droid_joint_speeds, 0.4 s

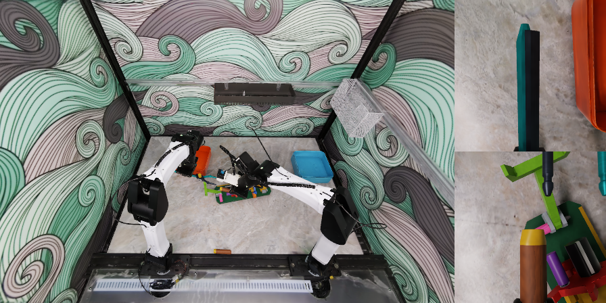R joints 46 101 83 -45 -15 -26, 265 32 149, 12 49 -86, 97 -25 0, 16. L joints -15 107 96 -77 -13 -91, 351 242 152, 11 20 -97, 96 -26 5, 12. Camera -135 54 887, 65 0 -76, 1 -100 1

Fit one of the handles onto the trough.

[0.00, 0.00, 0.00, 0.00, 0.00, 0.00, 1.00, 0.00, 0.01, 0.01, -0.02, 0.00, 0.01, 1.00]
